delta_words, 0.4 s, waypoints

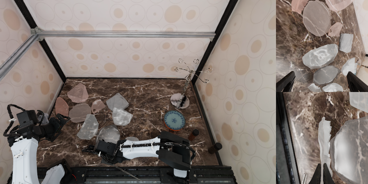R -170 836 216, -44 87 20, 19 -12 97, 3. L -392 706 328, 23 77 59, 58 -60 56, 94. Camera 893, 1 78 63, 100 -2 0

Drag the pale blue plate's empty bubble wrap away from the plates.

R left 94 up 3 away 4 tipnear 1 ccw 25 tipleft 1 close 3 L right 0 tipaway 0 open 1
